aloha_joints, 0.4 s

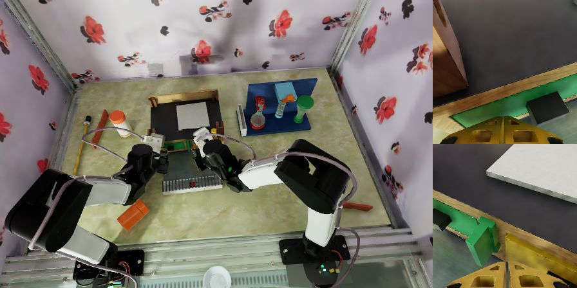R joints 50 106 45 34 15 6, 342 28 76, 75 49 -44, 55 -84 1, 0. L joints -28 91 25 35 -8 -4, 352 157 50, 82 -24 -52, -29 -96 -1, 0. Camera -117 -19 841, 52 -2 -85, -7 -100 -2
[-0.486, 1.582, 0.430, 0.603, -0.147, -0.079, 0.00, 0.866, 1.844, 0.793, 0.591, 0.262, 0.109, 0.00]

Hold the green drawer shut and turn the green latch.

[-0.485, 1.582, 0.439, 0.620, -0.147, -0.078, 0.00, 0.898, 1.926, 0.910, 0.572, 0.287, 0.129, 0.00]
